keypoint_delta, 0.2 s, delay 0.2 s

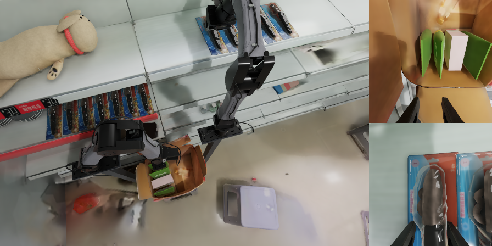R 110 493 622, -26 88 40, 95 17 26, 40. L -145 956 169, -10 100 1, 32 4 -95, 30. Camera 816, 0 92 39, 100 0 0

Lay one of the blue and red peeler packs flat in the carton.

R506476465538493535462479515 L483411512501497495499501485
